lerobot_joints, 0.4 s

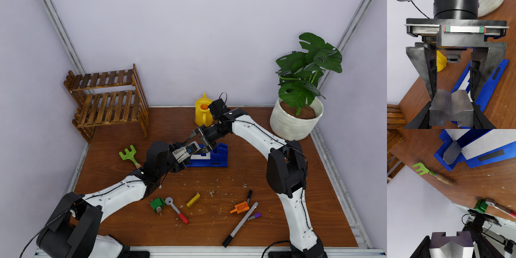R joints 29 131 116 -52 -51 77, 386 63 151, -17 80 -58, -65 -53 -54, 56. L joints -29 81 39 19 6 38, 362 82 167, 74 -54 -39, -66 -52 -53, 44. Camera -108 43 882, 63 1 -78, 0 -100 -1
{"right_j1.pos": 28.5, "right_j2.pos": 130.7, "right_j3.pos": 116.3, "right_j4.pos": -51.8, "right_j5.pos": -51.1, "right_j6.pos": 77.1, "right_grip.pos": 62, "left_j1.pos": -28.8, "left_j2.pos": 81.0, "left_j3.pos": 39.3, "left_j4.pos": 19.4, "left_j5.pos": 6.4, "left_j6.pos": 38.2, "left_grip.pos": 48}

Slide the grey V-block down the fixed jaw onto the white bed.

{"right_j1.pos": 24.5, "right_j2.pos": 126.4, "right_j3.pos": 115.1, "right_j4.pos": -59.0, "right_j5.pos": -49.9, "right_j6.pos": 62.6, "right_grip.pos": 62, "left_j1.pos": -28.4, "left_j2.pos": 81.4, "left_j3.pos": 40.3, "left_j4.pos": 17.7, "left_j5.pos": 6.9, "left_j6.pos": 39.0, "left_grip.pos": 0}
